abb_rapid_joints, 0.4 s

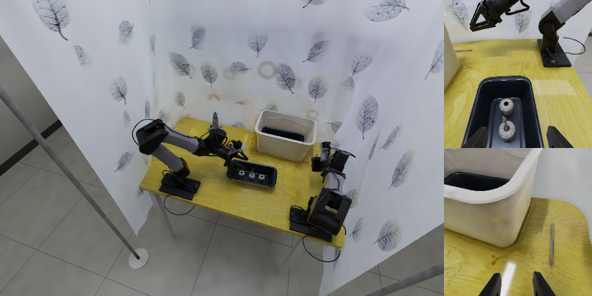R joints -13 45 19 -7 -27 -16, 277 -308 127, 82 29 -50, 32 -95 -4, 33. L joints -50 63 20 19 38 15, 125 31 146, 0 -94 -33, -100 0 0, 59. Camera -570 -74 998, 65 21 -73, 31 -95 0
T_ROB_R: MoveAbsJ [-13.2,45.2,18.6,-7.4,-27.4,-15.6], vmax, fine, tool0;
T_ROB_R: g_MoveTo 32.6;
T_ROB_L: MoveAbsJ [-49.8,63.1,19.8,19.4,37.7,15.5], vmax, fine, tool0;
T_ROB_L: g_MoveTo 59.3;

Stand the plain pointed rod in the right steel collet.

T_ROB_R: MoveAbsJ [-9.0,61.4,13.1,22.7,-9.4,-5.9], vmax, fine, tool0;
T_ROB_R: g_MoveTo 31.7;
T_ROB_L: MoveAbsJ [-49.8,63.4,19.9,19.4,37.8,15.2], vmax, fine, tool0;
T_ROB_L: g_MoveTo 60.2;
